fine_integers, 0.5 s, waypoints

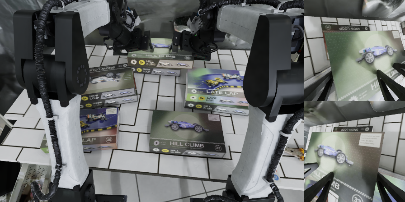R 481 -79 145, 46 38 -80, 13 -92 -36, 94. L 495 78 144, 40 -45 -80, -26 -89 36, 94. Camera -90 7 558, 64 3 -77, 4 -100 -1
48104,-7917,14464,-26637,-488,-6941,9400,49488,7800,14357,26200,-2406,6459,9400

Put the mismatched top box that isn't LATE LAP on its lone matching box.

40109,-8215,18464,-25527,-1496,-8053,9400,40680,2467,18357,25222,-3164,7500,9400
